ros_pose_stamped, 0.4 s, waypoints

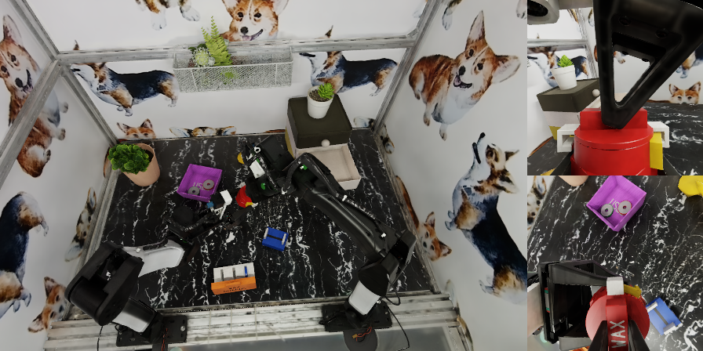R 297 -13 278, 31 47 -82, 47 -83 -30, 17. L 301 5 236, 41 -90 15, -88 -43 -18, 56. Camera -110 -26 954, 56 -3 -83, -6 -100 -1
right_pose: {position: {x: 0.2971, y: -0.0125, z: 0.2784}, orientation: {x: -0.933, y: -0.203, z: -0.213, w: 0.207}}
right_gripper: {position: 0.0169}
left_pose: {position: {x: 0.3007, y: 0.0052, z: 0.2361}, orientation: {x: 0.516, y: -0.400, z: 0.672, w: 0.350}}
left_gripper: {position: 0.0559}

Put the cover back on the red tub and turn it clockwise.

right_pose: {position: {x: 0.2979, y: -0.0194, z: 0.2779}, orientation: {x: -0.968, y: 0.003, z: -0.187, w: 0.166}}
right_gripper: {position: 0.0156}
left_pose: {position: {x: 0.3017, y: 0.0059, z: 0.2341}, orientation: {x: 0.520, y: -0.399, z: 0.669, w: 0.350}}
left_gripper: {position: 0.0426}
